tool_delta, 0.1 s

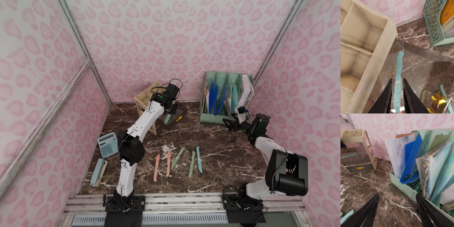R 354 692 540, -54 27 80, 83 2 56, 75. L -11 660 584, 8 84 54, 94 12 -33, 23. Camera 884, -1 77 64, 100 1 0

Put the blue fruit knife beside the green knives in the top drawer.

R500500500500500500501 L525499447501516498499
